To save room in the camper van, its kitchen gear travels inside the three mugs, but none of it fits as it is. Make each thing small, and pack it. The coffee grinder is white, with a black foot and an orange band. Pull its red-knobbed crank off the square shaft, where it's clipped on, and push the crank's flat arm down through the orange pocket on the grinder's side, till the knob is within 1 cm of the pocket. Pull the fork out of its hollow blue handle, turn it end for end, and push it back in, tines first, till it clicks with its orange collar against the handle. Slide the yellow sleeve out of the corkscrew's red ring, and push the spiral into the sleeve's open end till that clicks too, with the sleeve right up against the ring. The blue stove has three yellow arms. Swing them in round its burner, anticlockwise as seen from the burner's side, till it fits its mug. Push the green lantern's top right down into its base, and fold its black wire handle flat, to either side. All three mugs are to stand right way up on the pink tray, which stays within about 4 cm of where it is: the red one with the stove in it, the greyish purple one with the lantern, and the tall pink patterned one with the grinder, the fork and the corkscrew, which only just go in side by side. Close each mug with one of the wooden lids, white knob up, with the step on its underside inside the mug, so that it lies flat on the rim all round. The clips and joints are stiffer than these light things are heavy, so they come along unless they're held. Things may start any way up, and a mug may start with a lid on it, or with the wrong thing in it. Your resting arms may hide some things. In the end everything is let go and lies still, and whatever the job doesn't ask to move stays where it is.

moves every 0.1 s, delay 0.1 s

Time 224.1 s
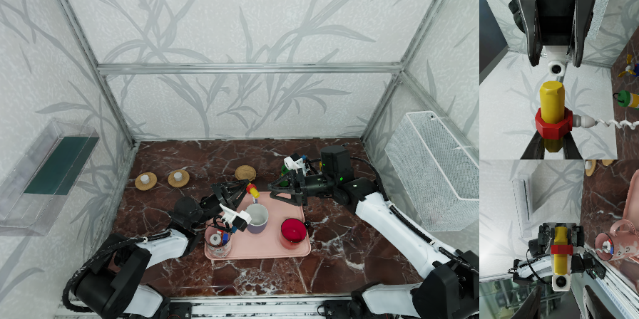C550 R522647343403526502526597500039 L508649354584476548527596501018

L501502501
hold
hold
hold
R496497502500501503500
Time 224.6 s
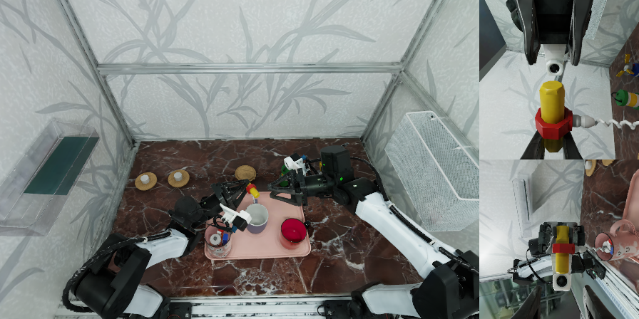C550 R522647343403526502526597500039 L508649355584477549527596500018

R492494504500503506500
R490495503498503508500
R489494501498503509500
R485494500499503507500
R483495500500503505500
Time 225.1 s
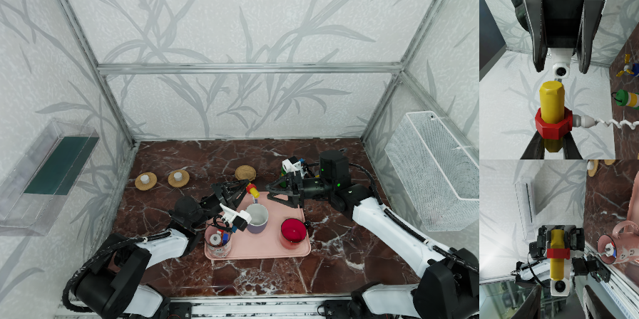C550 R520649343402521503521598497039 L508649355584477549527596500018

R483494502500503504500
R488496505500504503500
R490498506499504502500
R490500506499503501500
R488501504
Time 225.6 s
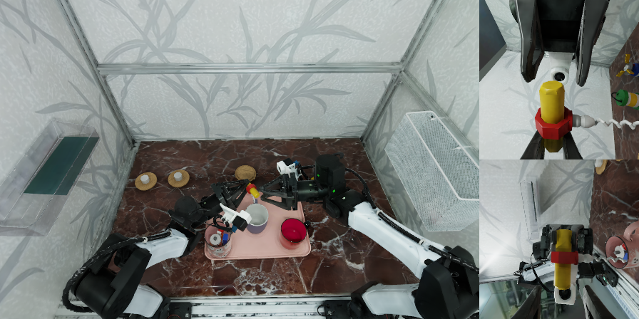C550 R516648342401517503517599497039 L508649355584477549527596500018

R488503504
R488503504498502499500
R490503505498502499500
R493502506498503499500
R495500506499503500500
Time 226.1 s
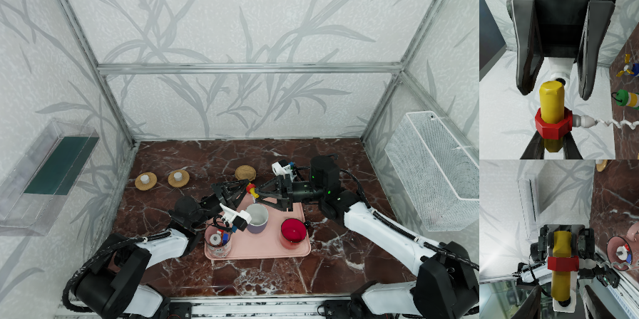C550 R513650342402517502517598497039 L508649355584477549527596500018

R496498505
R496498505
R496498504
R497499504
R498498503
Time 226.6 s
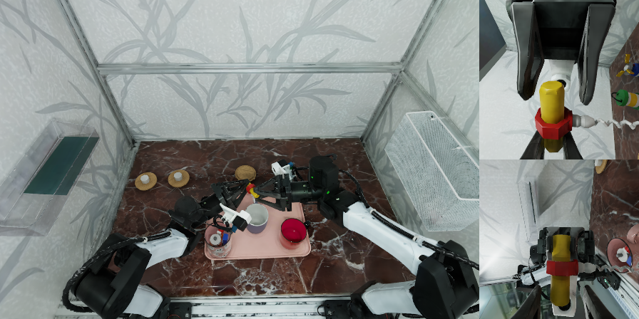C550 R512650342402517504517598496039 L508649355584477549527596500018

R499498503
R499497501
R499497501
R499496500
R500497500
R500497500
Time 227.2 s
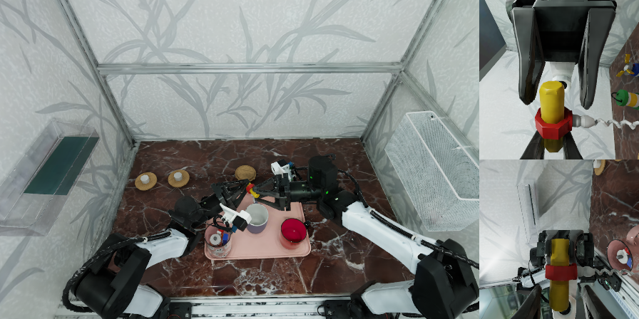C550 R512650343402517505517598495039 L508649355584477549527596500018

hold
hold
R500500500500500500461
R500501499500500500461
R500501499500500500482
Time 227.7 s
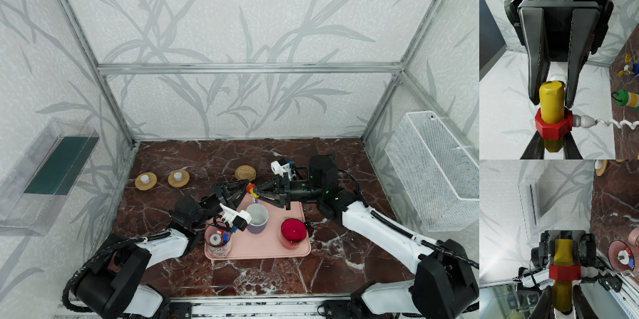C550 R511649343402517505517598496018 L508649355584477549527596500018

R500501499500499500483
R500501499500500500483
R500501499500500500483
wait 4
L500500500500500500537
L500500500500500500537
L500500500500500500529
L500501500
hold
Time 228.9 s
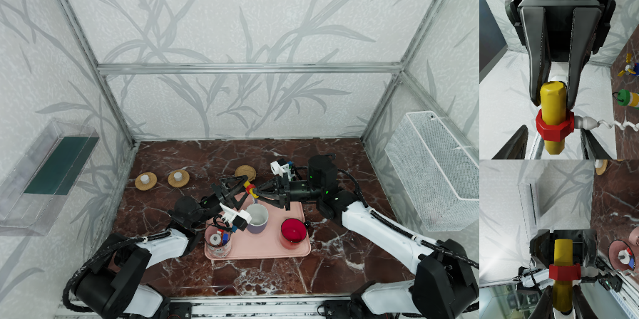C550 R511649343402517505517598496018 L508649355584476549527596501054

L500502500
R513502503512501496490 L488509491496502500500
R524503506525502493490 L477516483492504499500
R525506509543502488490 L474523483473506496500
R520508512555502484490 L480522484456509491500
R510514513561500478490 L490514488444511486500
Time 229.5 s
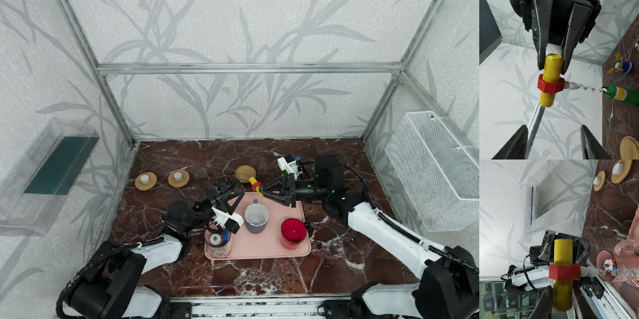C550 R516650345403520512522595520018 L501653353583480552529595489054

R505520515564499474490 L495517491435512484500
R501522516562497471490 L498519495430510483500
R500520517561496470490 L499515496428508482500
R499520517555495470490 L499513495427506482500
R498520517550494471490 L499513494426504481500
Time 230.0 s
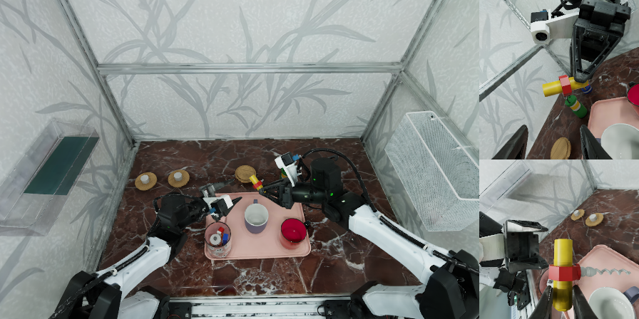C550 R517656351410532529542548577018 L499653352586498551544557430054

R498522518542494473490 L499513493426502481500
R498522518536494474490 L499513492426500481500
R500514514525496481490 L498510492427498481500
R500506509516498488490 L498508491429496482500
R501499506509499494490 L499507492432494483500
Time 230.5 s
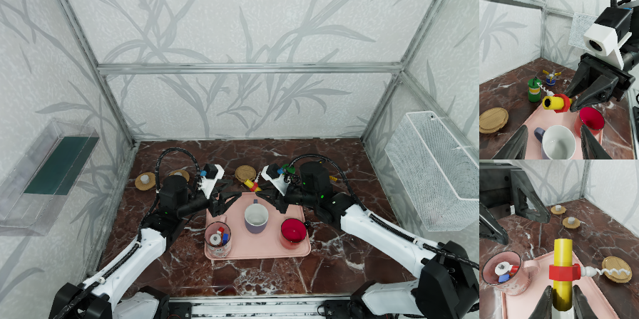C550 R516664356418541539542498591018 L499653353587518547550476417054

R500497504505499497490 L500508493433493484500
R499497503502499498490 L501506495440493485500
R499497502 L501502497447492486500
R499497502 L512506499463496490500
L522511501476499494500
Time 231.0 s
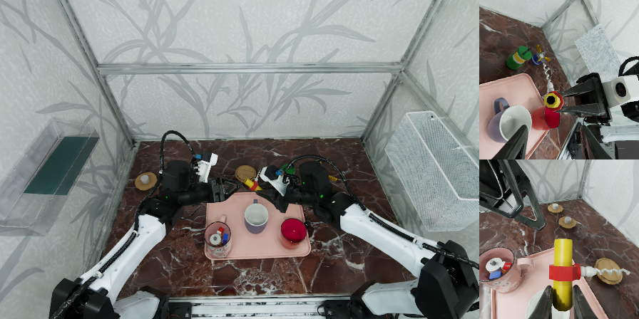C550 R516663357419542541541491591018 L499653354586531540547421460054

L519511500487501497500
L513505498494501498500
L503494499
L501491499
L501492499503501499500
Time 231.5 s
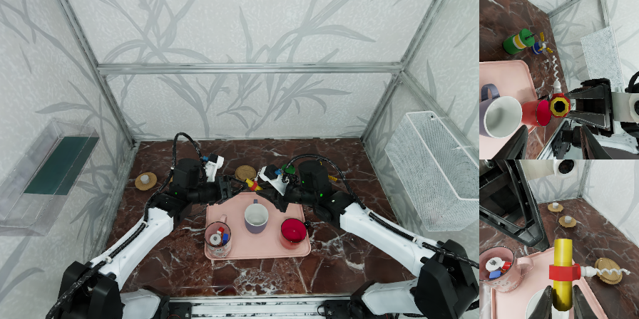C550 R516663357419543540540491591018 L504657354587536535545414476054

L501492498503501499500
L501493498503501499500
L501494498502501499500
L501494498
L500495498
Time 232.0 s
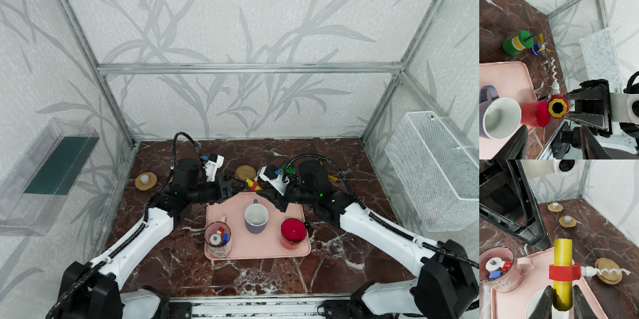C550 R516663357419543540540491591018 L504657355587535536545414475054

L500496498
L501498498
hold
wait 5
L508503503494497501500
L514504507489494501500
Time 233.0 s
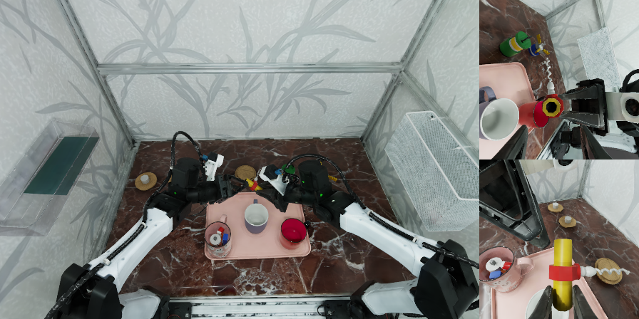C550 R516663357419543540540491591018 L504655354587534536544414474054

L514506509488493502500
L510515511489493503500
L506521511491493503500
L507521510493495503500
L507518510494496503500
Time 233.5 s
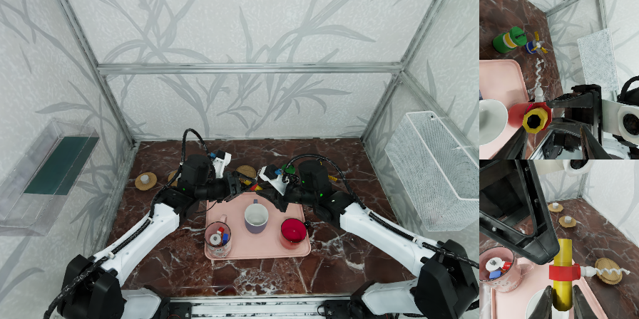C550 R516663357419543540540491591018 L511654355587536534544412480054

L505514510496496502500
L505510510498496501500
L505510509498496501500
L506510510498496501500
L505511510498496501500
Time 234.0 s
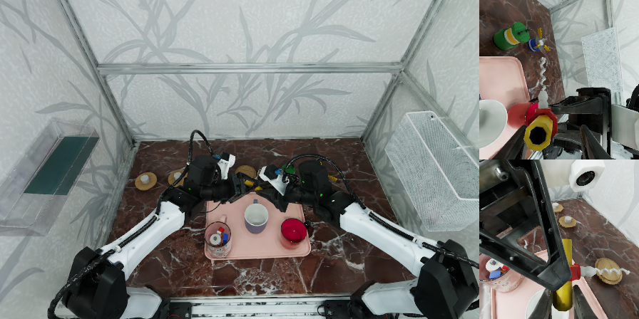C550 R516663357419543540540491591018 L513657355586538533545413483054

L502509510498496501500
L500507509499496501500
L499506508499497501500
L499506508499497501500
L499506507499497501500
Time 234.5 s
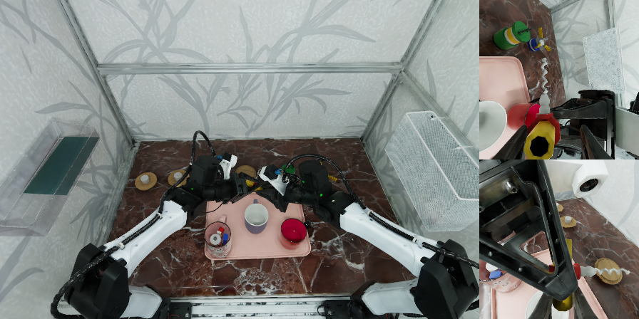C550 R516663357419543540540491591018 L514658356586538534546413483054

L499506506499497501500
L499504504
L499502502
L500502501
L500502500
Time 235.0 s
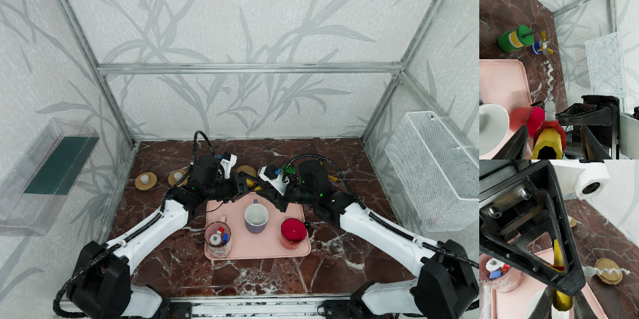C550 R516663357419543540540491591018 L514659358585539536547413485054

L500502500
hold
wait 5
L500501499499500500460
L500501499499500500460
L500501499499500500465
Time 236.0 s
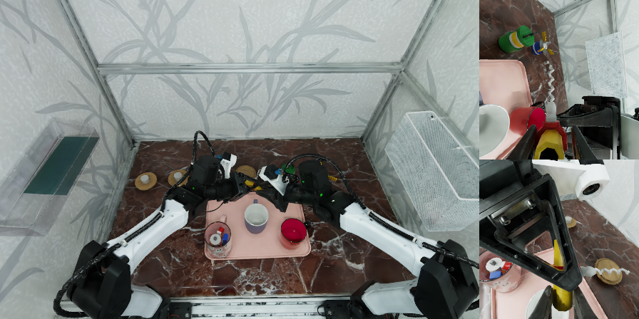C550 R516663357419542540540491591018 L514659358584539536547413486032

L501500498500501500473
L500500498500501500473
L500500499500501500473
L501500498504504498490
L501499498509506496490
L501498498514509495490
L502497497516511494490
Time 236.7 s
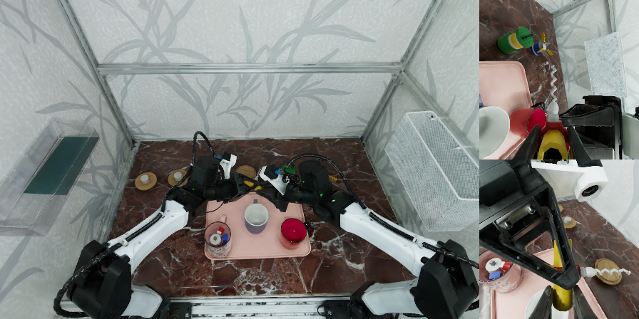C550 R516663357419542540540491591018 L515659358586537536545413482028

L501496498513508496490
L500496499509506497490
R507505498 L500497499506503498490
R514509495 L500497499505503499490
R519513492 L500497499504502499490
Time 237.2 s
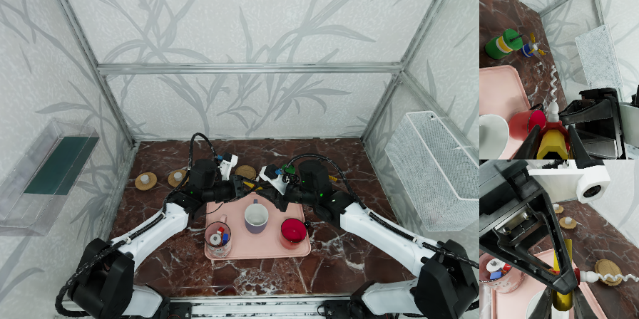C550 R516663357418542540540491591018 L515659358589530533540413471028

R521515490 L499497500504502499490
R518514491 L499498500503501499490
R512511494
R510510494
R510510494
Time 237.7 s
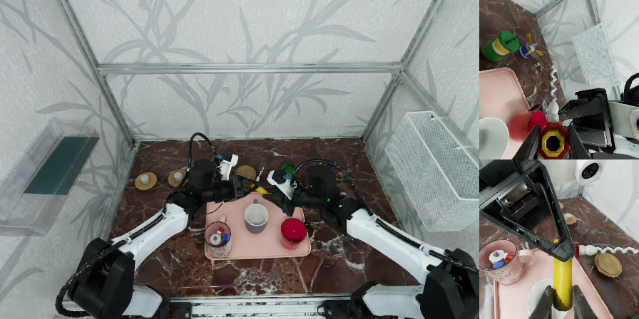C550 R521665355418541540541492591018 L515659358590528533539414467028

R512511494
R512511494
R512511494
R511510494
R509509495
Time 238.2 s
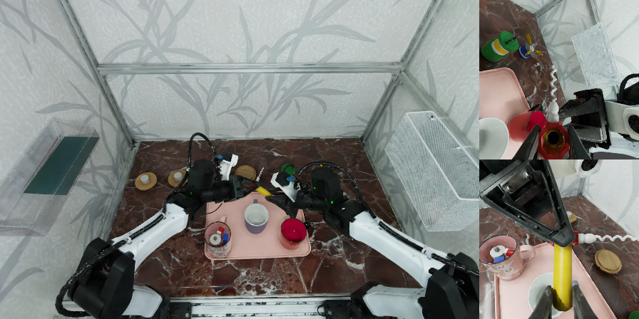C550 R524667354418541540540492591018 L515659358590528533539414467028

R506507496
R504506495
R503506495
R503505495
R503504496
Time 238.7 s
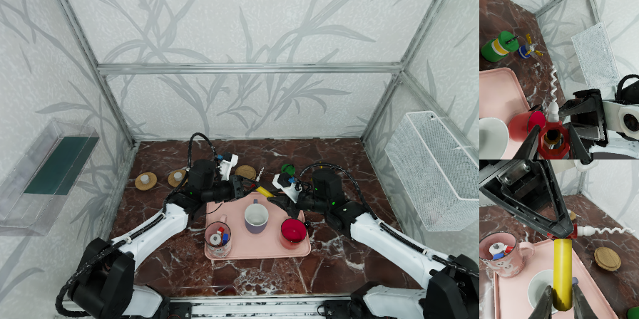C550 R525668354419542540541492591018 L515659358590528533539414467028

R502502498
R501501498
R500502498
hold
hold
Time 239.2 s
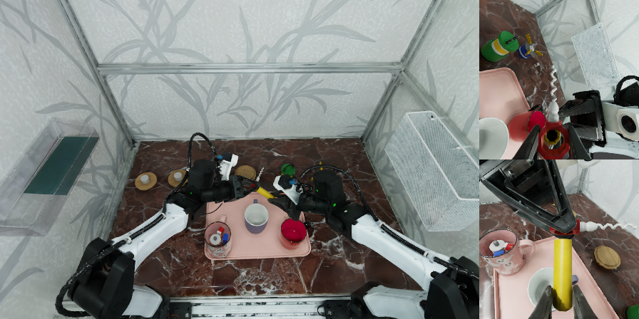C550 R526669353419542540540491591018 L515659358590528533539414467028

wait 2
R514509492504495495490 L485502495500505504490
R529518484508490490490 L471504490500511508490
R538516485515486483490 L461502485503515510490
R537510487521482478490 L463496480506519510490
R527501490526477473490 L472495470509523510490
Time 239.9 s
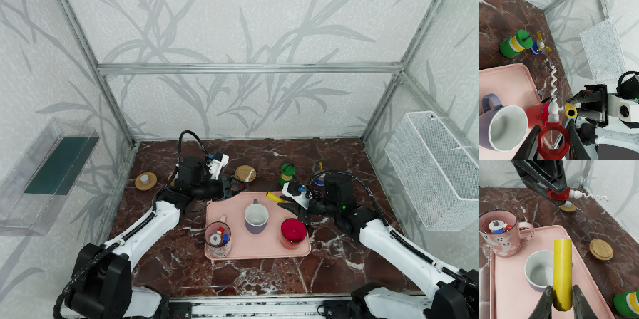C550 R535672351421546540534478592018 L505661358589535529544417466028

R521494492529474470490 L479497464510526509490
R510484494532472470490 L488502456511529508490
R505483495532471469490 L493505452512530506490
R496485495529472471490 L505508448511530503490
R488486496526473472490 L514510447509528501490
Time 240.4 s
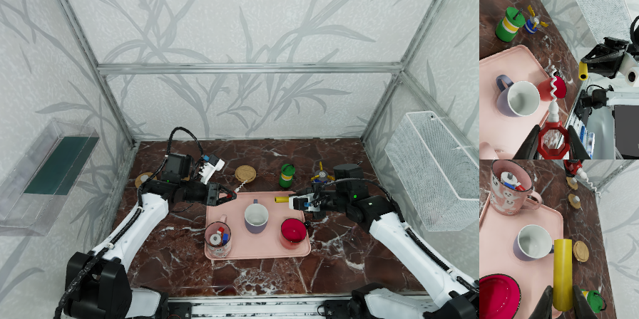C550 R541665350426555538494438578018 L497662348589544511542429444028

R478489496521476475490 L523509449507524498490
R472491496517479478490 L528509449504522497490
R482497498511487484490 L520505465501514497490
R494503501505495489490 L511499482501508496490
R504507502501500492490 L505495493501505496490
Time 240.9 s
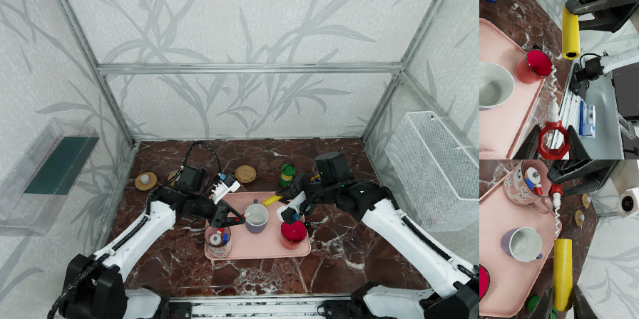C550 R531658348428562532458426552018 L504667333589546492528434430028

R504505503499501495490 L503495494500504497490
R503503504499502496490 L503495494499504497490
R502502504499502497490 L503495494499503497490
R501502503 L502496495499503497490
R501501502 L502497496
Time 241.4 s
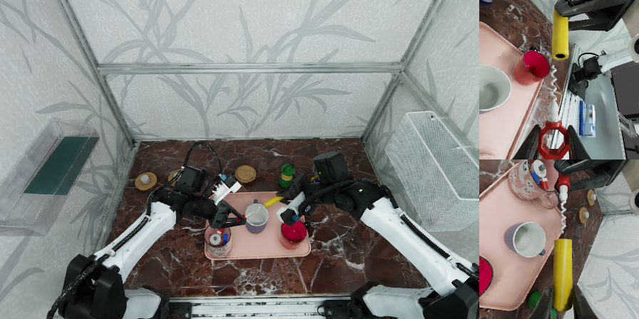C550 R532659349432566532455427552018 L504666332589544491525434429028

L501498498
hold
hold
hold
hold
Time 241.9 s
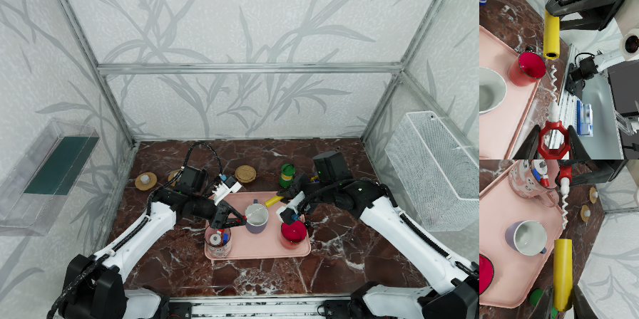C550 R532659349433566533454428552018 L504666331590542489523433429028

R497499498
R495499497
R494499497
R495499497
R497499499
R498499500
R498499500
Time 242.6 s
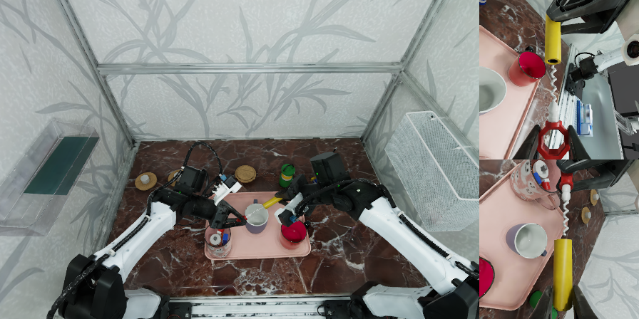C550 R531659348433567532453428552018 L504666331590542489523433429028

R498499500
R498499500
R499498501
hold
hold
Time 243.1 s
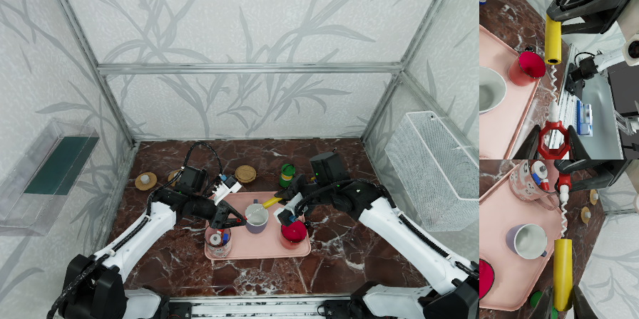C550 R530659348433567532454429553018 L504666331590542489523433429028

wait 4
R501502498
R501502497500499499490
R501503497
R501503497
R499503496
R497504495
R495504495
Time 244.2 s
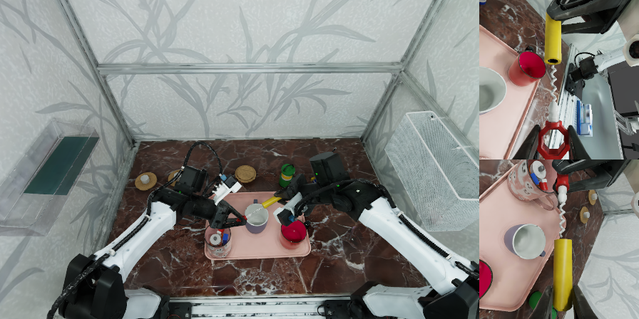C550 R530659348433566533455428552018 L504666331590542489523433429028

R495504496
R495504497
R494505496
R495505497
R497505498
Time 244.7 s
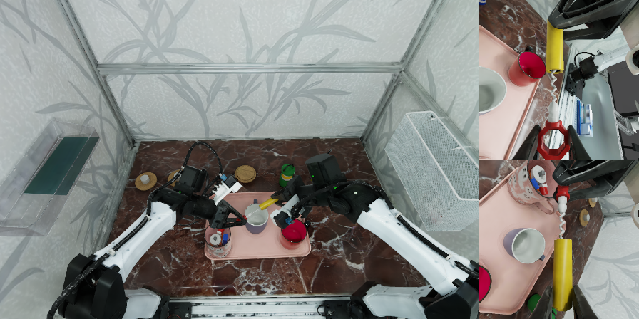C550 R527659347433567532453428551018 L504666331590542489523433429028

R499505499
R500505500
R500505499
R500504499
R500503499
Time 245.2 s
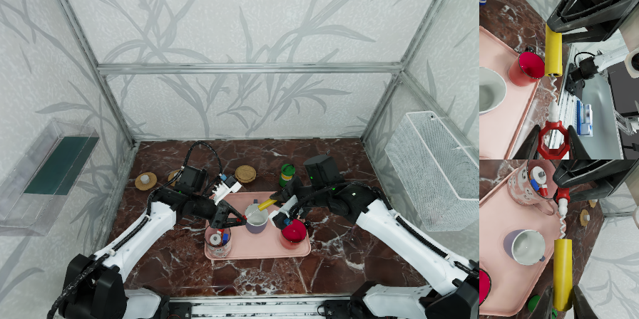C550 R527660346433567532454428552018 L504665331590542489523433429028

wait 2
L506499503
L513497507
L519495510
L521492513
L521492513
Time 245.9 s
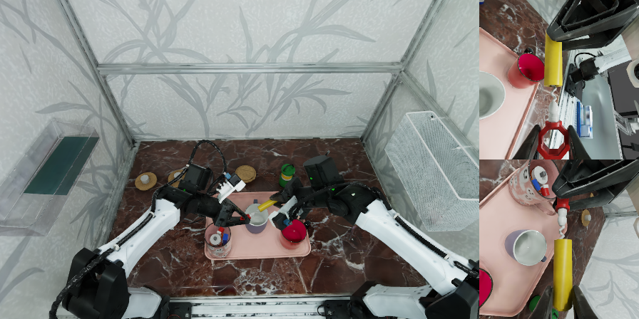C550 R527660346433567532454429552018 L508665333590543488523433429028

L521492513
L521490517505502497490
L521487521508505495490
L521485525512507492490
R498499497 L521482526515508490490
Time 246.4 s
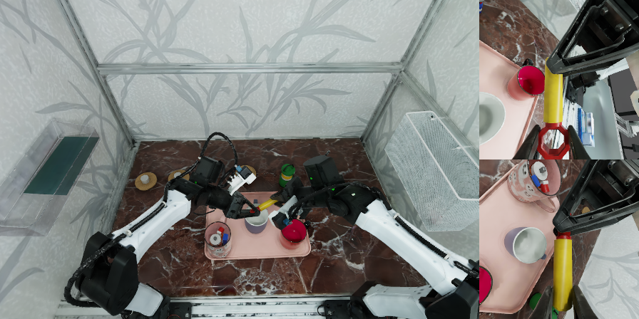C550 R528660348435568535454428552018 L515664338589543487521433428028

R493499492497496502490 L516482519514507490490
R490498488497494504490 L512480513513505491490
R486497485496492504490 L509479509512504492490
R486497484496491505490 L504482502508501494490
R486498484496491505490 L501484498505499495490
